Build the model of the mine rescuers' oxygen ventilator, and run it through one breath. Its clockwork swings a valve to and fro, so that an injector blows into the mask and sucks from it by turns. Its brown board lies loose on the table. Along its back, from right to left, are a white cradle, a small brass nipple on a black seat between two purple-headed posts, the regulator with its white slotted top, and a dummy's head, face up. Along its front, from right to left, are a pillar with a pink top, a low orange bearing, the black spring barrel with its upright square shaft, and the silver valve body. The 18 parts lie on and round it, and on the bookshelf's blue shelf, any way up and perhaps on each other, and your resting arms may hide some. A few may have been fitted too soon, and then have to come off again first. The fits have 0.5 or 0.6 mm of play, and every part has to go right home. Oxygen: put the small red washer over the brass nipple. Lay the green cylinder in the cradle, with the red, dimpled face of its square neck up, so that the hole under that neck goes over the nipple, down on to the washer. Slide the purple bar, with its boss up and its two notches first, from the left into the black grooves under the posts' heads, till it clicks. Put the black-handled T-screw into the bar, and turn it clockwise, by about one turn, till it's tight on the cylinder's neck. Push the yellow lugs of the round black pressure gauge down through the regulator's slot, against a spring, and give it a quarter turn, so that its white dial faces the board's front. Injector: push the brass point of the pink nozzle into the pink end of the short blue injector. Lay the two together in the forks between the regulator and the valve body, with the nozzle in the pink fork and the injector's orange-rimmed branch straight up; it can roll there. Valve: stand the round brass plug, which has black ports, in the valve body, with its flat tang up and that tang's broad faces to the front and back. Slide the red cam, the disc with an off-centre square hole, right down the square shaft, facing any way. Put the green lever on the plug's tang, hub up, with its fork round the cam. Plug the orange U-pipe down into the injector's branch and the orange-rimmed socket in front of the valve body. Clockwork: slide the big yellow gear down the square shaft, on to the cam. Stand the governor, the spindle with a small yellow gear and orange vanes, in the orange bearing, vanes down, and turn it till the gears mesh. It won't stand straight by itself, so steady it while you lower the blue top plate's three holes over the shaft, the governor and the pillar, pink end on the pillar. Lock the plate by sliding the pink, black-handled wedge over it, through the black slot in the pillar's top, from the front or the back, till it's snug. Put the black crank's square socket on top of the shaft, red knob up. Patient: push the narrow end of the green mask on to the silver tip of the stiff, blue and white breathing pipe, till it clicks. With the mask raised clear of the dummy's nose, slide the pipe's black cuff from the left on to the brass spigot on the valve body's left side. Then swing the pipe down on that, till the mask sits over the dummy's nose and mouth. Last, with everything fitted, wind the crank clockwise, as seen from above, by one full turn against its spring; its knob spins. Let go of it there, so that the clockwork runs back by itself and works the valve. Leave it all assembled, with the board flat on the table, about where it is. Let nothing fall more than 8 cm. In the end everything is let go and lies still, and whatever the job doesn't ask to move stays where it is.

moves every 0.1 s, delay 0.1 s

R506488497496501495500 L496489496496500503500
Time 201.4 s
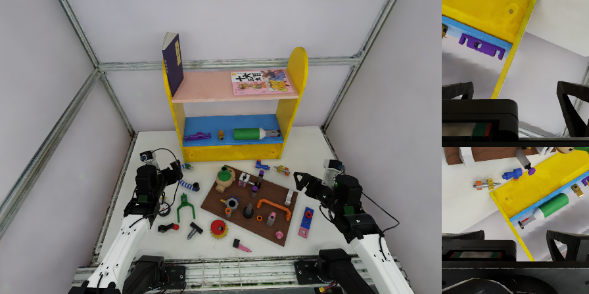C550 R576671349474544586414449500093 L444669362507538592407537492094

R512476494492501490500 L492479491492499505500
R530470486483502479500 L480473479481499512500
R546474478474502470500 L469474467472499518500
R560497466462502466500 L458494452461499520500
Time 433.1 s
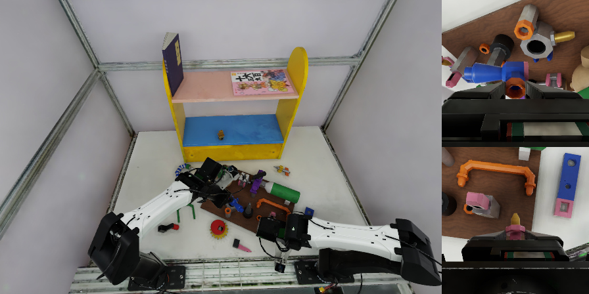C550 R554707309512592538596500471028 L505689335557580517446521582022

L508497514536522502490
R500493501499502500490 L508498514536521502490
R500485501499503500490 L508497513536521502490
R498472504495508502490 L508496514537520503490
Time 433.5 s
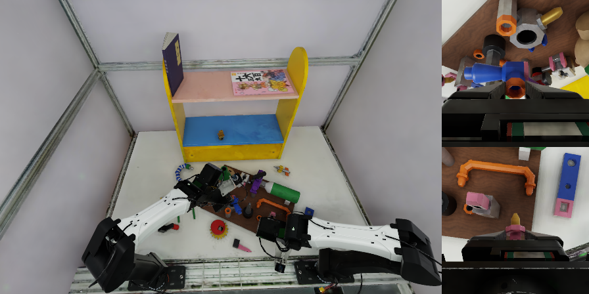C550 R554706309511592537596500471028 L506691336559576526465496593022

R498464506492513503490 L509494514537520503490
R500462508489517503490 L509493514538519503490
R502467506486518502490 L509493514538518503490
R505482500487513499490 L508492512530513502490
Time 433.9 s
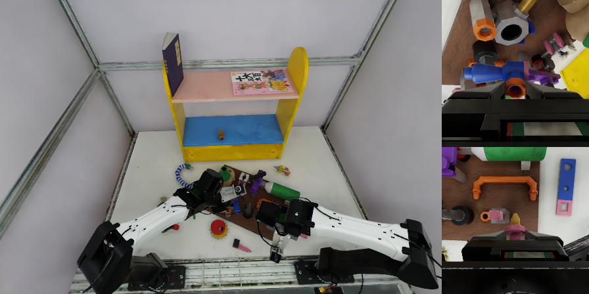C550 R551694314509595531590505457028 L507692337562570535484468593022

R506493495490508498490 L506490512521508500490
R507501491493504497490 L505489512515504499490
R505501494496503497490 L503492510511502499490
R503501497497503498490 L503494507508501499490
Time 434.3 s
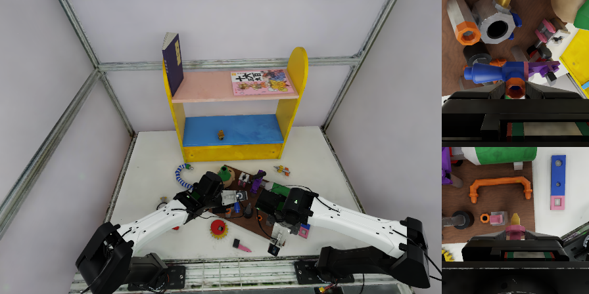C550 R552692313511596524588501453027 L508691338564567538492457590022

R502500498498502499490 L502494507507500498490
R502500498 L502495507507499498490
R501500499 L502495507507499498490
L502495506506500498490
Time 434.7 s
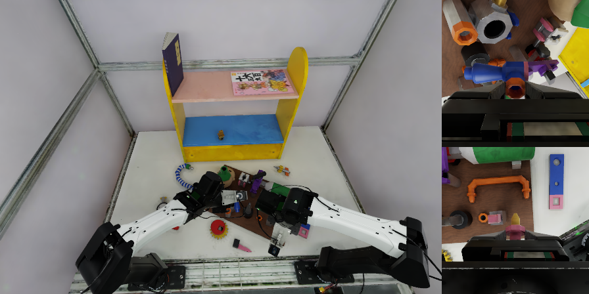C550 R552692313512597523588501453027 L509690338564566539492456589022

L501496506506500498490
L501496505506500499490
L502496505506500499490
L502496505506500498490
L502496505505500498490
L502496505505500498490
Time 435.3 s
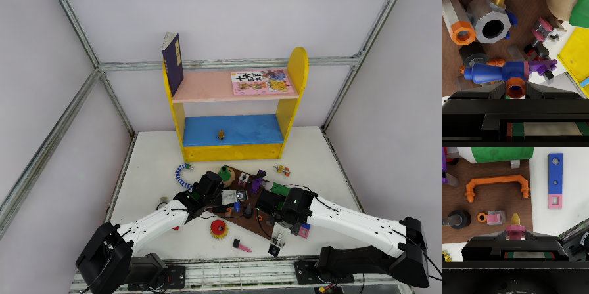C550 R552692312513597522588500452027 L509690338564566539492455589022

L502496505506500498490
L502496505506500499490
L502496505506500499490
L501496505506500499490
L501496505505500498490
L501496505505500498490
L501496505505500498490
L502497504505501499490
L502496504505501498490
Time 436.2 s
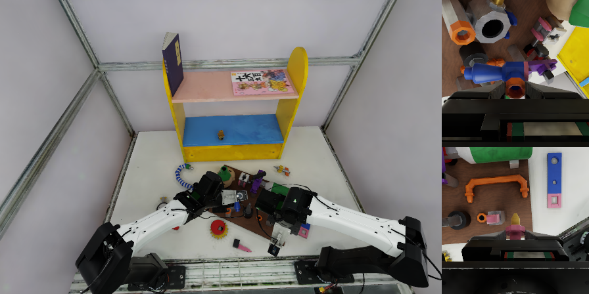C550 R552692312513597522587500451027 L509690339564566540492455589022

L502497504505500499490
L502497504504500499490
L501498504504500499490
L501498504504500499490
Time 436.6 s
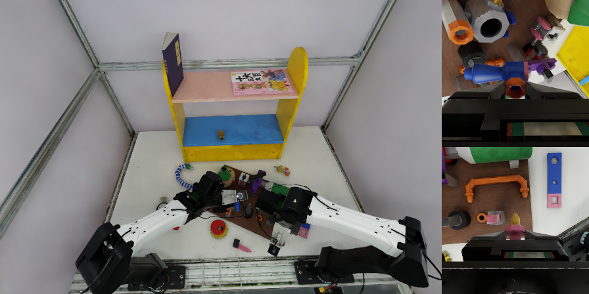C550 R552692312513597522587500451027 L509690339564566540492454589022

R498491504496506502490 L502498505513504501490
R496482508492512504490 L504498505521509502490
R494475511489517507490 L505498506529512504490
R495476508486518508490 L507495507533513505490
R496478504484518508490 L508491509536513505490
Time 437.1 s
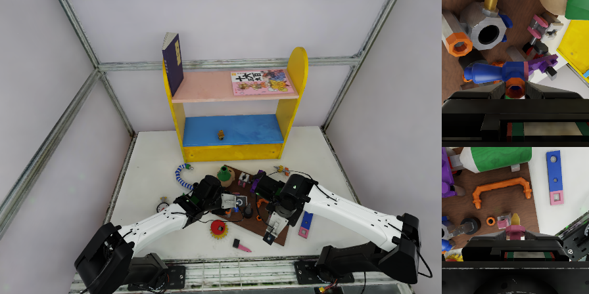C550 R550684318508599514578502438027 L509693338565562544504440580022

R496479502483517509490 L508488511537513505490
R494480501484516511490 L507487511538512505490
R493481501485516513490 L508487511539512505490
R491481502487516516490 L509485512534509505490
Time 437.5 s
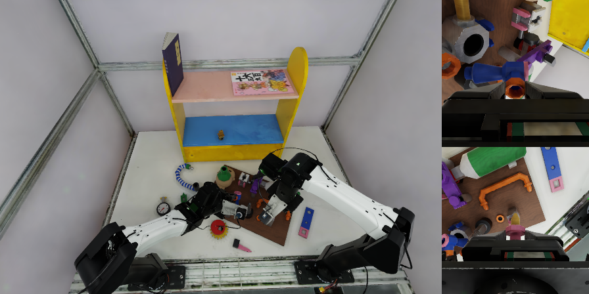C550 R548677323499600500565501424027 L510693339568552551519420557022

R489481504488515518490 L510483514530507504490
R487481506489514520490 L510482515521504502490
R485481507490514521490 L508485514514501501490
R483481509489513521490 L506489511509500500490
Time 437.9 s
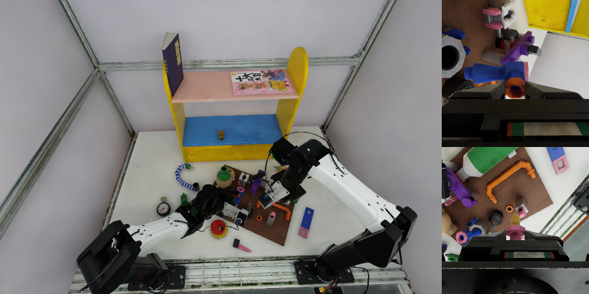C550 R547671327480598494550505413027 L512690341570545556526411538022

R481481510489513522490 L505489510507499499490
R480481512488512523490 L505490509506499498490
R479481513488512524490 L505491508505499498490
R478480514487511524490 L505491508504499498490
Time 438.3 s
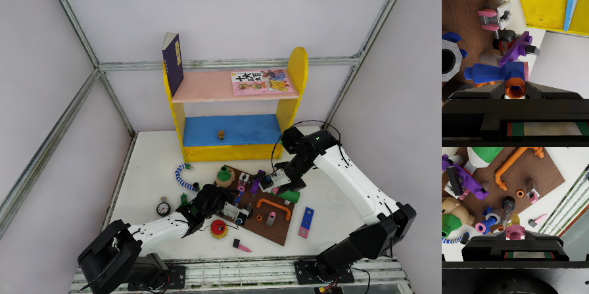C550 R544665333461591490535505407027 L513689341570544556527411536022

R477480515487510525490 L504491508504499498490
R476480516486509525490 L504492508504499498490
R476481516485508525490 L504493507504499498490
R475482518484507525490 L504493507504499498490
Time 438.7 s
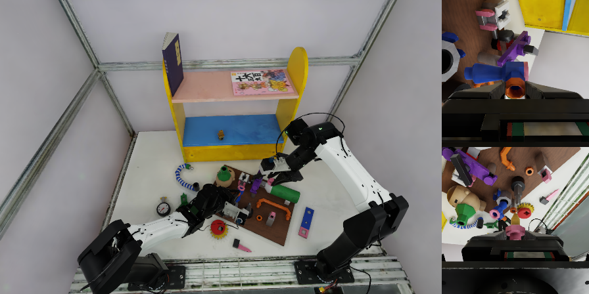C550 R539661340442580486524500403027 L513689341570544556527411536022

R475483518483506526490 L504493507504499498490
R474485519482506525490 L504493508504499498490
R474487520482505525490 L504493507504499498490
R472493521481504523490 L504493507504499498490
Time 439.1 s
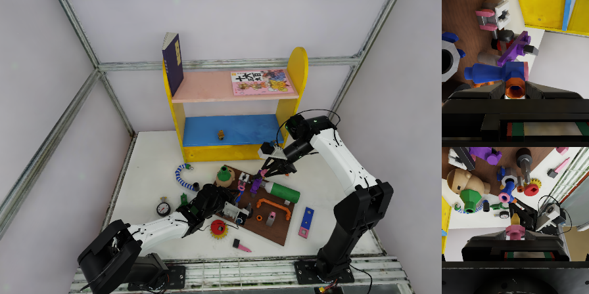C550 R533659348426564479518489402027 L513689341570544556527411536022

R471499522481502521490 L504493507504499498490
R472509517485500516490 L504493507504499498490
R473517511490498511490 L504493507504499498490
R477520501495497508490 L503493507504499499490
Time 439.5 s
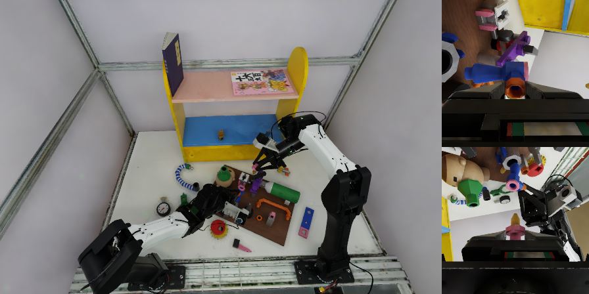C550 R527664355419551472518476405027 L513689342571543556527410535022

R479523495498496507490 L502493505503499499490
R483523493498497506490 L501495503
R487519494499499505490 L501497502
R489512496500500505490
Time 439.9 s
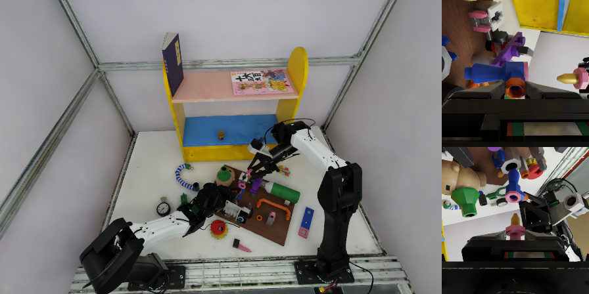C550 R524672353419549468521473406027 L514687343571541558526409533022

R490507495501500505490 L500499501
R491498496502500506490
R492493496502499506490
R493489496502499506490
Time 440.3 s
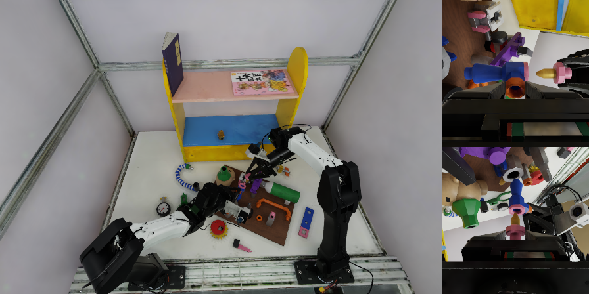C550 R523677353419549468521473406027 L514687343571541558526409533022

R494488495502499505490
R494488495501499505490
R494489495501499505490
R494488495502499505490
R494489495501499505490
R494489495502499505490
R494488494502499505490
R494489495501499505490
R494489494501499505490
R494488494501499505490
R494488494501499505490
R494488494501499505490
R494488494501499505490
R494488494501499505490
R495490495501499505490
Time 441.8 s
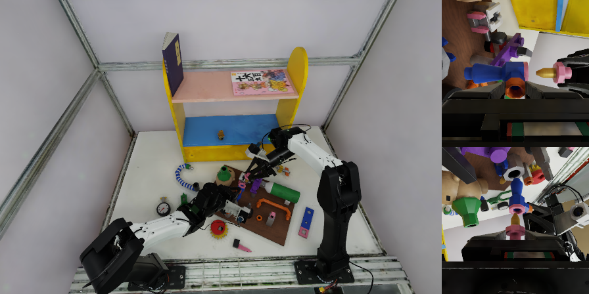C550 R522676353418548468522474406028 L514687343570541558525409533022

R497493496501500504490
R499498498
hold
hold
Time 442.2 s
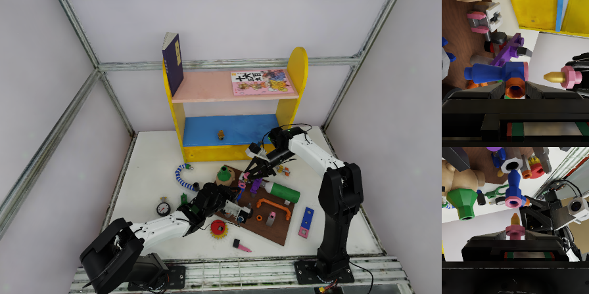C550 R521674352417545468523476406028 L514687343570541558525409533022

hold
hold
hold
hold
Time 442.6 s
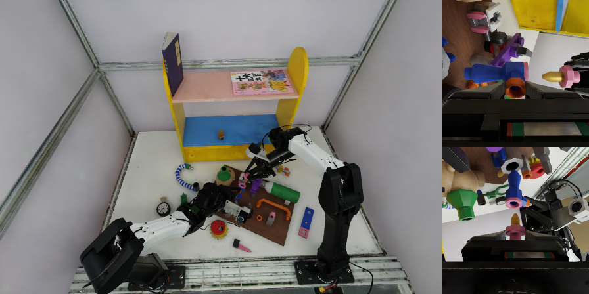C550 R521674352417545468522475406028 L514687343570541558525409533022

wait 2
R497500500500500498490
R494500500501501497490
R494503500
R496506499
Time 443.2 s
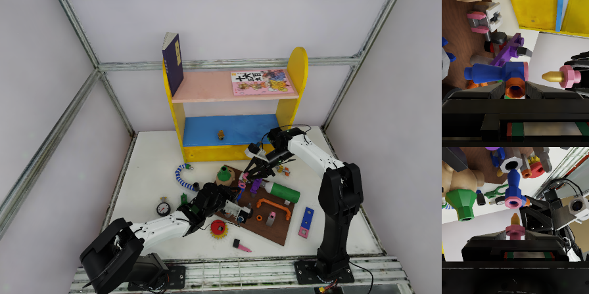C550 R519674351417545468522475406028 L514687343570541558525409533022

R499508501
R500511501
R499511501
R499510501
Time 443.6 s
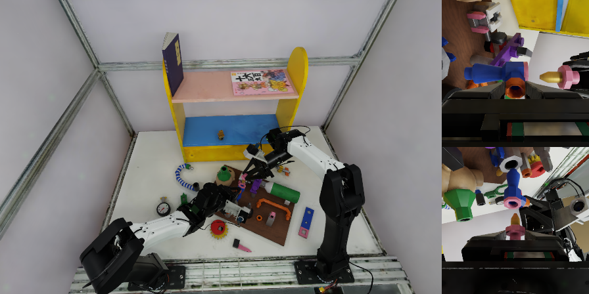C550 R519675351416545469521474406028 L514687343570541558525409533022

R499507501
R500504502
R501504502
R501504501
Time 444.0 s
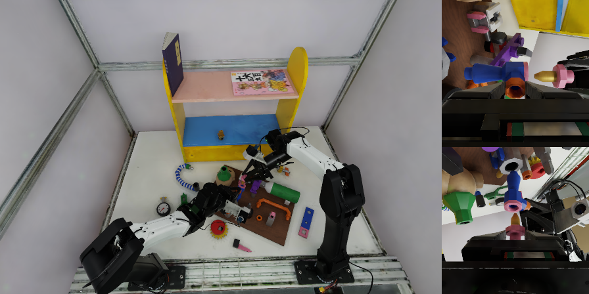C550 R519676351416545469521475406028 L514687343570541558525409533022

R501504501
R501504501
R501504501
R501504501
R501504501
R501504501
R501503501
R501502501
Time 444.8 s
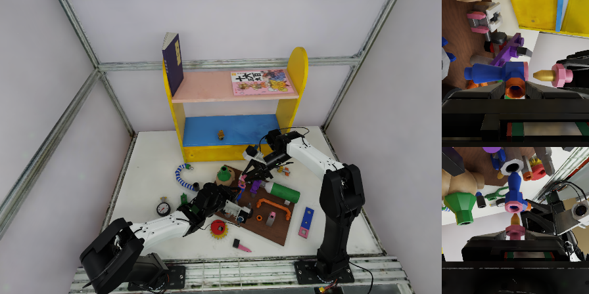C550 R519677351417547469521475405028 L514687343570541558525409533022

hold
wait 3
R500501500501499500490
R501502500501498499490
R500503500
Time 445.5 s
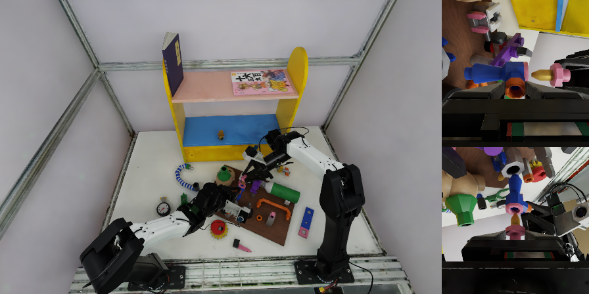C550 R519677351418548469521475405028 L514687343570541558525409533022

R500504500
R499505500
R498506500
R498509499
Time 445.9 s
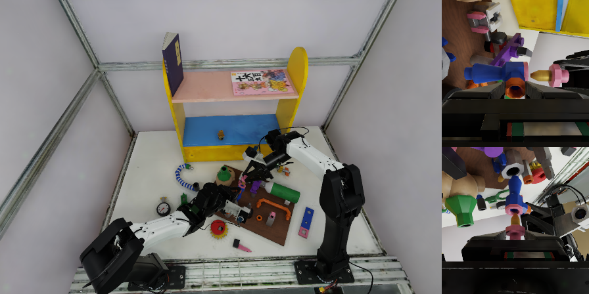C550 R519677351418548469522476405028 L514687343570541558525409533022

R497511498
R498512498
R498511499
R498511499
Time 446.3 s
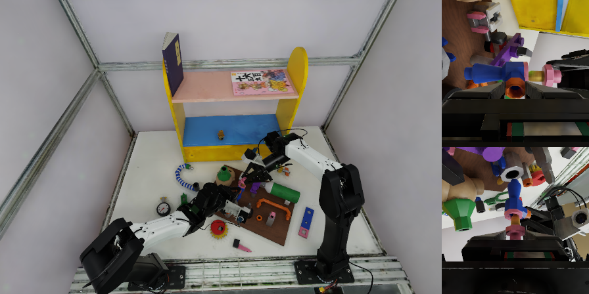C550 R518680350418548468522476406027 L514687343570541558525409533022

R498510499
R497510497
R497509497
R498508498
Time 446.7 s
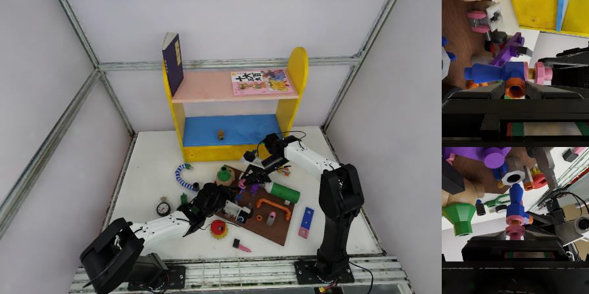C550 R518683349418548468523476406027 L514687343571541558526409533022

R499506498 L500497501501500499490
R499504499 L501494502502500498490
R500504499500500499490 L502491503502500497490
R500504499 L503488503503500497490
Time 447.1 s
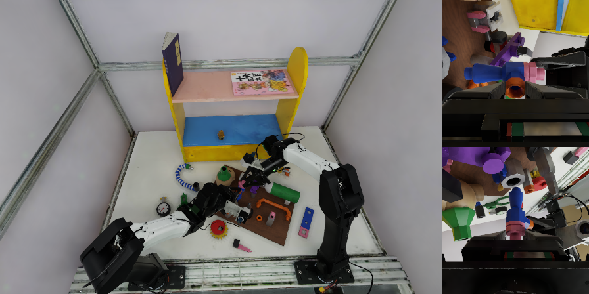C550 R517684349418548468522476406027 L514687343571541558526409533022

R501506498499500498490 L504485503504500496490
R501507498 L505482504505500495490
R501508497498500497490 L505480505505500494490
R501509497498500497490 L506477506506500494490
R501509497498500497490 L506477505506500494490
